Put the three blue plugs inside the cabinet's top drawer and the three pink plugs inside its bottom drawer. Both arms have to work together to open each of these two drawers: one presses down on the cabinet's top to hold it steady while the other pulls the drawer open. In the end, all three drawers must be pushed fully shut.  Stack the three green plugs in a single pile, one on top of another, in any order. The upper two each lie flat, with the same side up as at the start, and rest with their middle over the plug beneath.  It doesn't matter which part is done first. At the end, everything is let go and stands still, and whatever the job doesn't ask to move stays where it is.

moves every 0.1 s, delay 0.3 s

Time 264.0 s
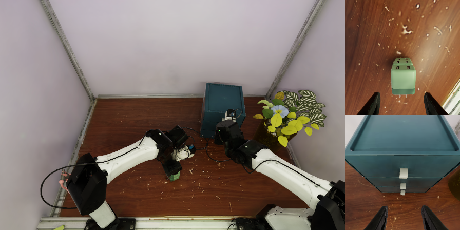C551 R558675371511556582599499487046 L500697334517598507540500408059

L498475500503500498500
L498475500503500498500
L499476500503500498500
L499480500503500497500
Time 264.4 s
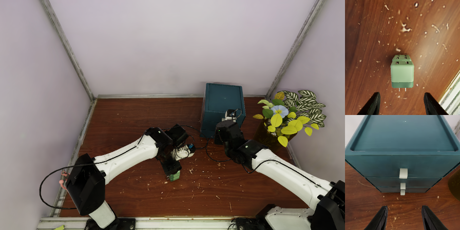C551 R558675371511556582599499487046 L499694334516598506540499408059

L499483500503500498500
L499484500503500498500
L499485501502500498500
L500485501503500498500
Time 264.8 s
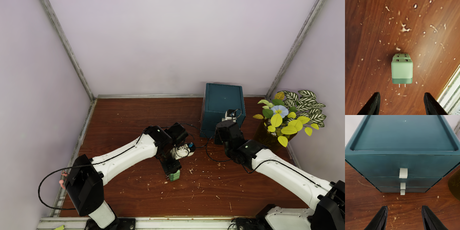C551 R558676371511556582599499487046 L499691334516598507540499408059

L500487501503500498500
L500491501
L500497501
L500500501
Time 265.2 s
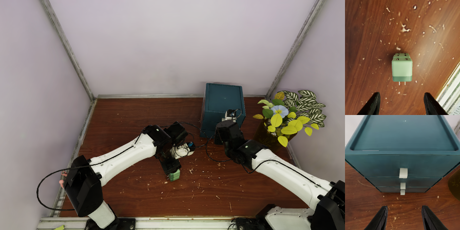C551 R558676371511556582599499487046 L499689334518598508540500408059

hold
hold
hold
hold
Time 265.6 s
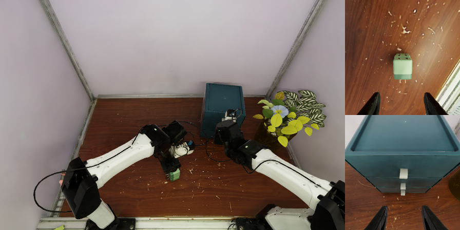C551 R558675371511556582599500487046 L499687334518598509540501409059

hold
hold
hold
hold
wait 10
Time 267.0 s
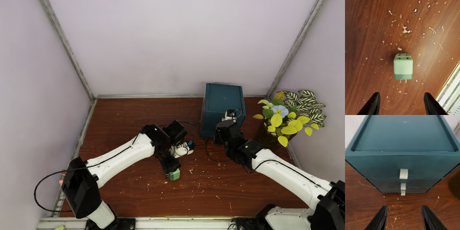C551 R558675371511556582599500487046 L499688334518598509540501409059

hold
hold
hold
hold
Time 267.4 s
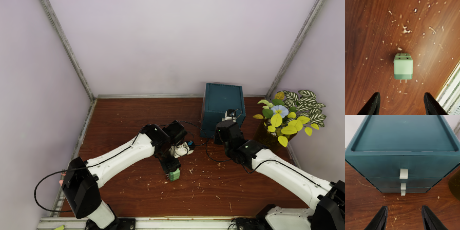C551 R558675371511556582599500487046 L499688334518598509540501409059

hold
hold
hold
hold
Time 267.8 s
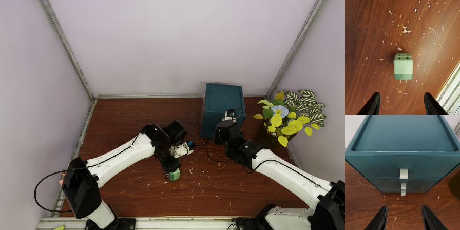C551 R558675371511556582599500487046 L499688334518598509540501409059

done
